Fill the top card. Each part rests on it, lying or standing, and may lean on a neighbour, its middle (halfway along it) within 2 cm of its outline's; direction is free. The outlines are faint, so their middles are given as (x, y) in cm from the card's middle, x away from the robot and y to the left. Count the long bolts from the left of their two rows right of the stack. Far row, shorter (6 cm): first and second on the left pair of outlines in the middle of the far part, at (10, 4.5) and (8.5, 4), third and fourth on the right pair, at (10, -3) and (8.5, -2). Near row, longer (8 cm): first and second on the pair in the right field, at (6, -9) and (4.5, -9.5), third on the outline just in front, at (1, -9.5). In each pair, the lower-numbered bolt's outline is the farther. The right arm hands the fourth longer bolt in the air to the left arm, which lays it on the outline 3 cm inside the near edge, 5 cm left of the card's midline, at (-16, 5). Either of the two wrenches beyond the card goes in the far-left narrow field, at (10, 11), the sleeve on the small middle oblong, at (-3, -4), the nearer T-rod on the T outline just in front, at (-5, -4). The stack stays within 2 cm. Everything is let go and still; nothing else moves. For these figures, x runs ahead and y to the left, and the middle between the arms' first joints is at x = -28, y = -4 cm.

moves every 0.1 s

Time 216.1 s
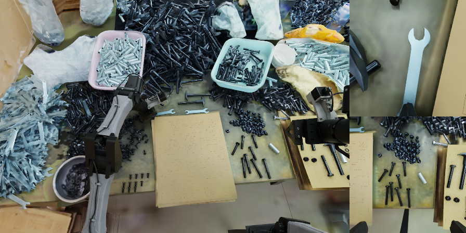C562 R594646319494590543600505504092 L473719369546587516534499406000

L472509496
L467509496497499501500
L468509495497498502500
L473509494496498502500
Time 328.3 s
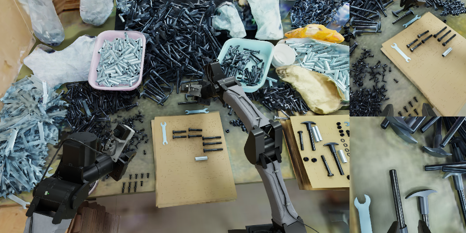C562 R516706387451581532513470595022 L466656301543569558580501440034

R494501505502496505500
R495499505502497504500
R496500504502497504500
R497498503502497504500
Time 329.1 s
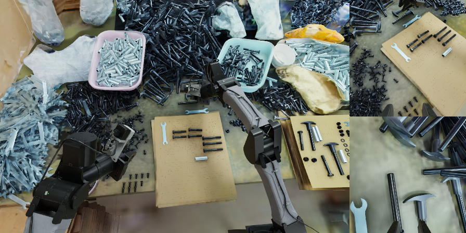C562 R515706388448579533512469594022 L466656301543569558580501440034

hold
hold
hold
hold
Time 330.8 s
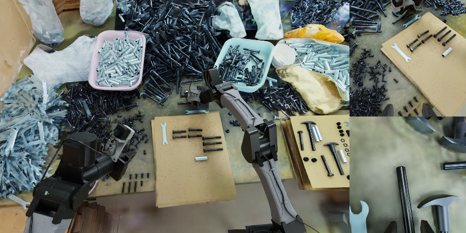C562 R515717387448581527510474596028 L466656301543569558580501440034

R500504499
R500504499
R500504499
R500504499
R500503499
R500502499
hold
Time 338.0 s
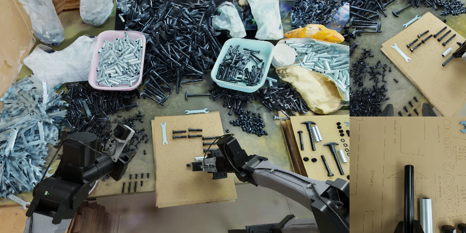C562 R525711308446581522497472596011 L466656301543569558580501440034

R502511498497500498490
R502511498497500498490
R502511498497500498490
R502511498497500498490
R502509498497500498490
R501505499
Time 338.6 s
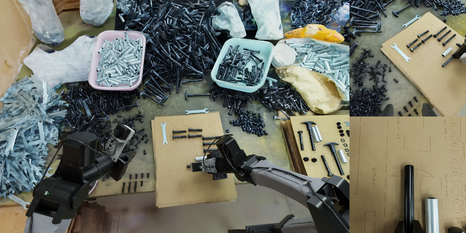C562 R525713308447582520496474597011 L466656301543569558580501440034

R500502500
hold
hold
hold
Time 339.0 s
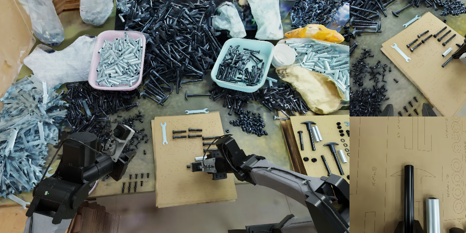C562 R525713308447583520496474597011 L466656301543569558580501440034

hold
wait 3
R501501499500500500514
R501500499500500500510
R501500499500500500507
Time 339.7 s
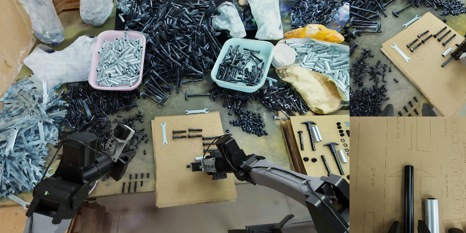C562 R525713308447583520496474597021 L466656301543569558580501440034

R501501499
R500501499
R500500499
hold
R500492501502500502500
R498484503504500503500
R496470505508500506500
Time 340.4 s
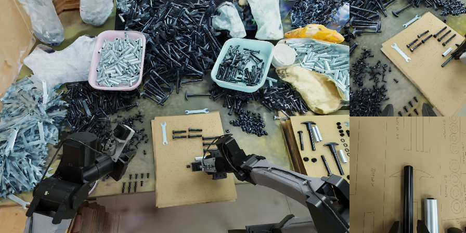C562 R525712308446582521496473596020 L466656301543569558580501440034

R494458506511499509500
R503454510511504509500
R513458513508509508500
R539470519501523507500
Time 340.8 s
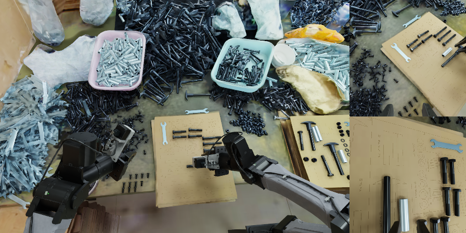C562 R525698312440573533504462592020 L466656301543569558580501440034

R562481524495534505500
R587495520489547505500
R600505513484554505500
R606512501482559507500
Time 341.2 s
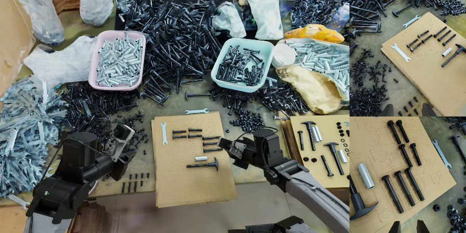C562 R551691322454570555549468581020 L466656301543569558580501440034

R607514494482561508500
R597517482484559510500
R589518475486556510500
R572524470486548509500
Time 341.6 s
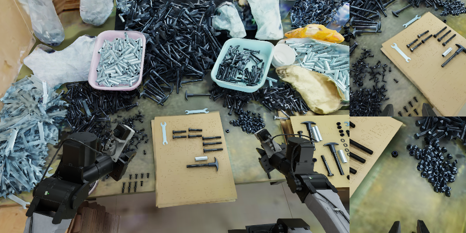C562 R581691321483572567590483541020 L466656301543569558580501440034

R560529469485542508500
R541535472483531506500
R528538473482523505500
R515536478483514503500
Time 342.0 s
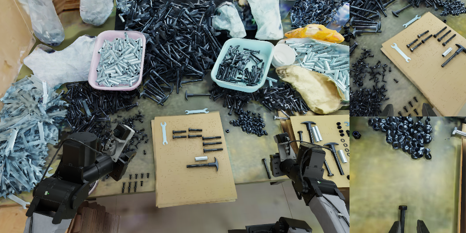C562 R593698316496579561599495514020 L466656301543569558580501440034

R510535480484509501500
R506528483487505500500
R505521485490504499500
R505516486493503499500
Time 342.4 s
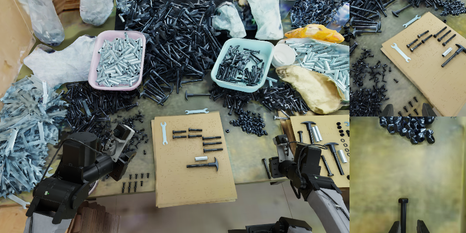C562 R594703314496584554599498510020 L466656301543569558580501440034

R505514487494503498500
R505513487494503498500
R505512488494503498500
R505512488494503498500
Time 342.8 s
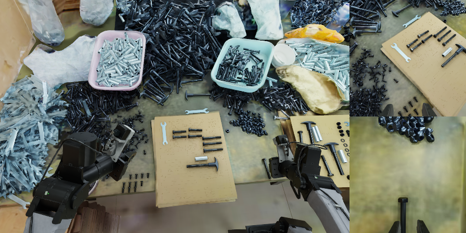C562 R594704314497584554600498510020 L466656301543569558580501440034

R505512488494502498500
R504511489495502498500
R503508492496501499500
R502504496
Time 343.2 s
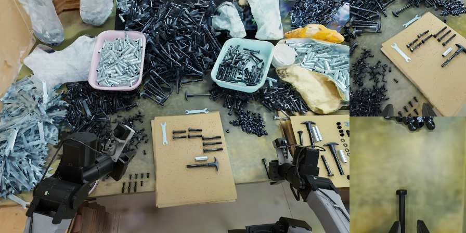C562 R595706311498587550600497508020 L466656301543569558580501440034

hold
hold
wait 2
R499506498498499500508
R498512496494499501508
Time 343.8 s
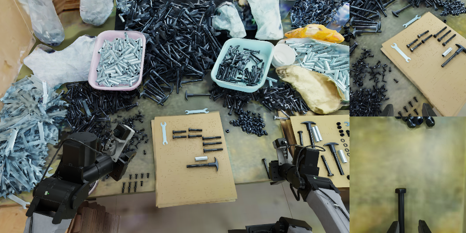C562 R595707310499588548600497508025 L466656301543569558580501440034

R498522492490499502505
R497527489487499502500
R497525489487499502500
R497522489489499502500
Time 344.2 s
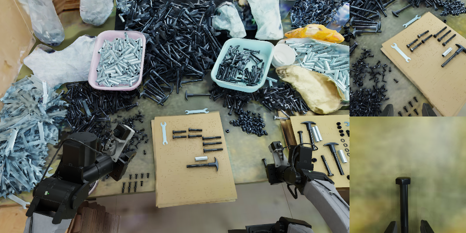C562 R595716306496594534600501508028 L466656301543569558580501440034

R497515493493499501500
R498509496495499501500
R498504498
R498502500
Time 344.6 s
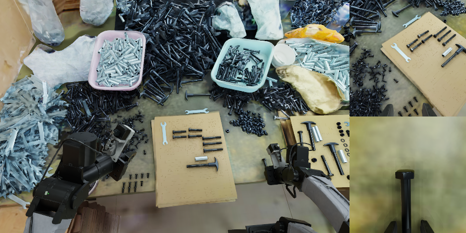C562 R594719304496596529600502508028 L466656301543569558580501440034

hold
hold
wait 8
R499500501500499500472
R499500501500499500472
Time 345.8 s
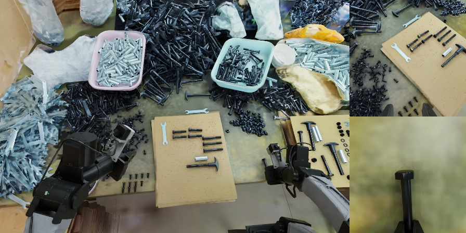C562 R595719305496596529600502508010 L466656301543569558580501440034

R499500500500499500490
R500500500500499500492
R500500500500500500492
R500500500500500500492
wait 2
R501491505505500499492
R501482510509500499492
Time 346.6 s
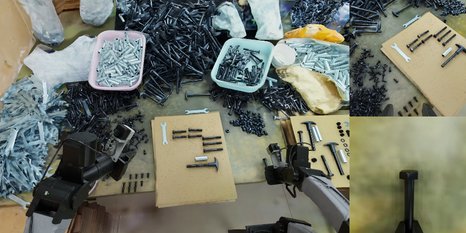C562 R595719305496596529600502508009 L466656301543569558580501440034

R502468515517500498492 L502502501498500498500
R503456520523500497492 L505504502496500497500
R498451522525500498492 L512508505492500493500
R492453520523500500492 L518512507488500489500
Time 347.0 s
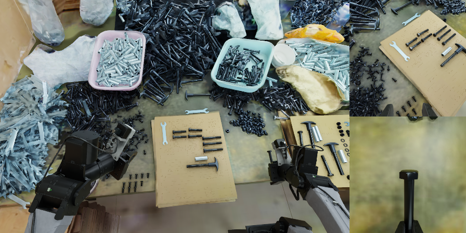C562 R595708310498588548600498508009 L466658301544571555580496441034

R476461522518500507492 L526514509483500485500
R461465526515500514492 L532513510481500482500
R442468530511501522492 L537512510479499480500
R429464535511502528492 L539512510477498479500
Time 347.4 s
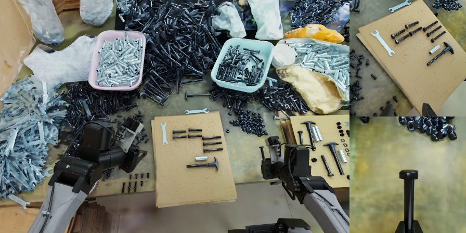C562 R583704313488585552599507511009 L474666304552576539580473446034

R413462533508502534492 L541512509476497479500
R403460528505503538492 L541513509474496479500
R396460517500503540492 L540513507473495480500
R393459509496503541492 L538513505473495481500
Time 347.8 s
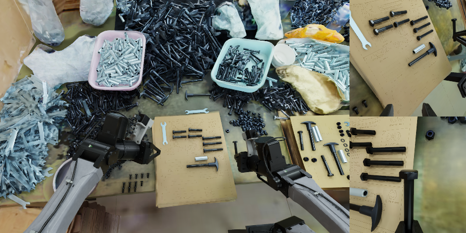C562 R554700316464580547593534513009 L485673306563575521576447462034

R395460497492503539492 L536512503474495482500
R398460489490503538492 L534511502475496484500
R408461483488502534492 L530509501477496486500
R417463480487502532492 L527507501479497487500
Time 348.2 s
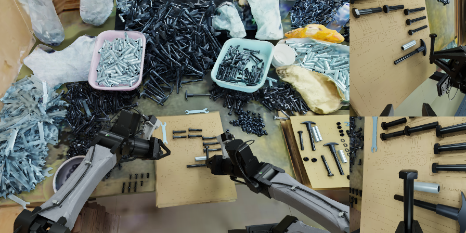C562 R526698308443575534581559506009 L493679307570571506571432482034

R431464483489502527492 L523505500483497489500
R441465484491501524492 L520503500486498491500
R456466491495501520492 L516499499490499493500
R466467497498501517492 L513498500493500494500
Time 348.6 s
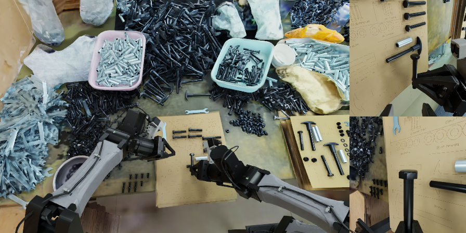C562 R513697301434571526572569496009 L497681307574568500567426494034

R475469503501501514492 L509496500495501495500
R479470506503500512492 L508497500496501495500
R481471507504499511492 L507497500497501496500
R482471507505499511492 L506497499497501497500
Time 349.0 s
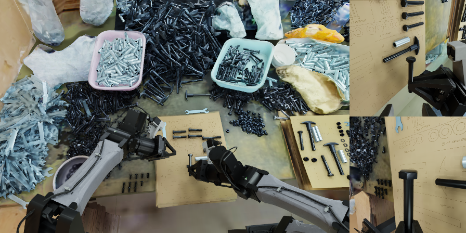C562 R512696301433570525571571493009 L497680307575566499566425496034

R483472506505499510492 L506498499498502497500
R483472506505499510492 L506498499498502497500
R485475505505499509492 L505499499498502497500
R489481504504499507492 L504499499
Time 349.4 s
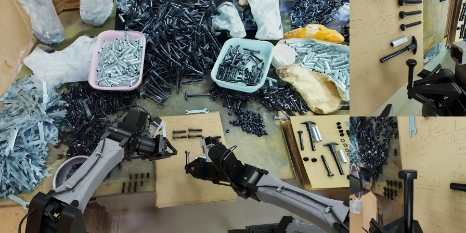C562 R508691302429565527566575496009 L498680307576565497565424496034

R495489502502499504492 L502499499
R498493501
R500496500
R501497500
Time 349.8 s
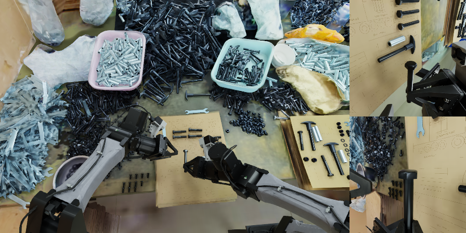C562 R507690302427563527564576497009 L499680307577564497564423496034

R501498500
R501498500
hold
hold
hold
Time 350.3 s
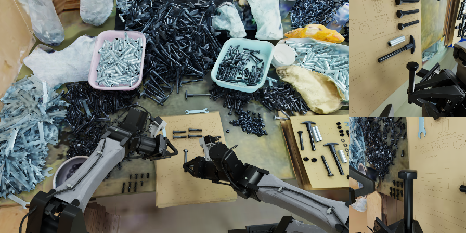C562 R507689302426562527564577497009 L499680307577564497564423496034

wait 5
L503501500
L506502501
L514507502
L520511503
L523515505
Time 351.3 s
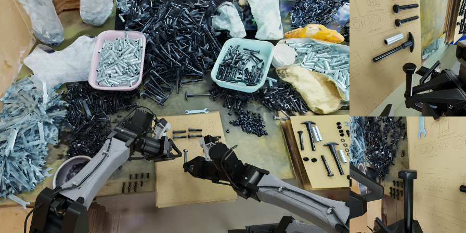C562 R507689302426562527564577497009 L503681305577564493563423495034

L522517507502497501500
L517518508502495501500
L513519507501495502500
L507518507501495502500
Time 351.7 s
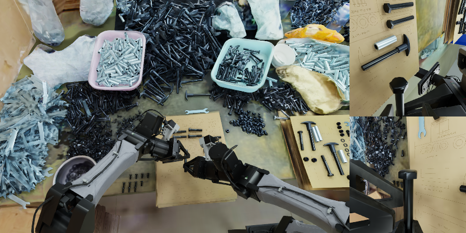C562 R507689302426562527564577497009 L510684305578563493562422494034

L503515507501495502500
L500512506501495502500
L498511505501495502500
L498511504501496503500
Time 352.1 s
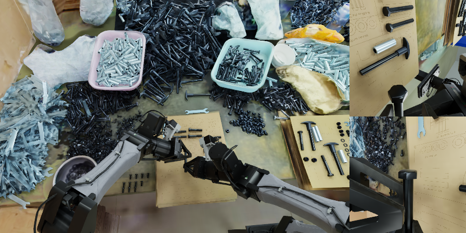C562 R507689302427562527564577497009 L511685306578562494562422494034

L497511503500496503500
L497510502500497503500
L498508502500497502500
L498505502
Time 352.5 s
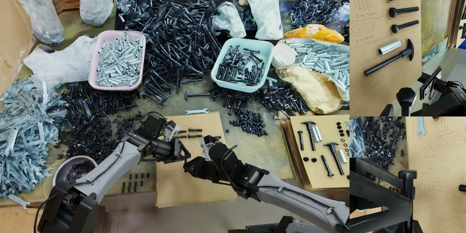C562 R507689302427562527564577497009 L511687307577564496564423496034

L499502502
hold
hold
hold
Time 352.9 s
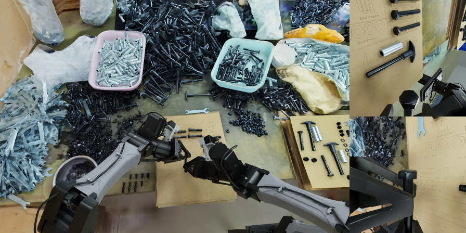C562 R507689302427562527564577497009 L511688307576564497564424496034

hold
L500500499500500500466
L500500499500500500466
L500500499500500500487
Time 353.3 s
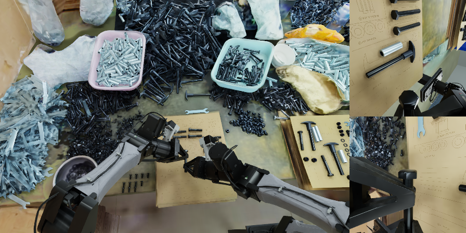C562 R507689302427563527564577497009 L511688307576564497564423496009

L500500499500500500491
L500500499500500500491
L500499499500500500491
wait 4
R500500501501500501526
R500500501501500501526
R500500500501500500519
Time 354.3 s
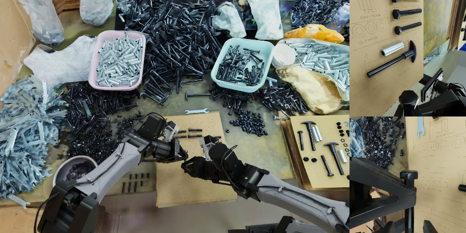C562 R507689302427563527564576497034 L510688307576565497565424497009

L500498500
L501497500
L501498500
R505495498 L501498500
R511491497 L500498500
R520485494 L500498501
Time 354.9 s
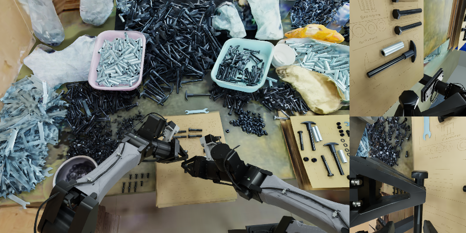C562 R507685302425559529562578500034 L511688307576565497565424497009

R528486490498500498500 L500498501
R537490493500499493500 L500498501
R541495495502497490500 L500498501
R545499503507493484500 L503502496504505503492
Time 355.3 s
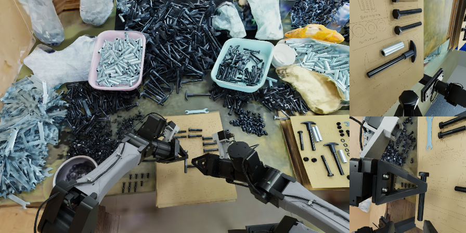C562 R517675303425557534562578506034 L511688307576565497565424496009

R545497510512491480500 L506507491508509507492
R548493514517487477500 L511516480517521515492
R550491514519484474500 L513523472524530522492
R555491509520482471500 L510527466531542529492
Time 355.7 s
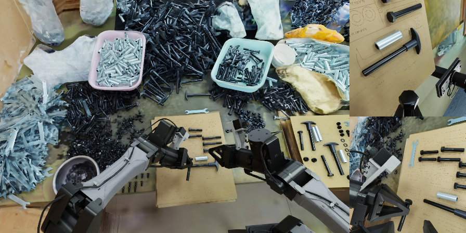C562 R532668312435562544575561525034 L515692299567574492570435471009

R556491504519480470500 L504530465535549533492
R555492496517479470500 L494531466535555536492
R553493491515478470500 L487534467534558538492
R546495486511479472500 L480534473528556538492
